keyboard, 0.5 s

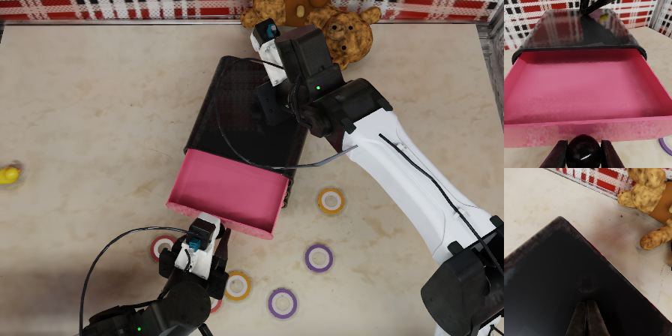R 38 688 425, -34 74 58, 86 0 51, 0. L -52 731 182, 34 37 87, 93 2 -37, 29. Camera 885, 1 93 37, 100 -1 0

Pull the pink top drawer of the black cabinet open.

L> d5 r3 s7 e2 l1 x11
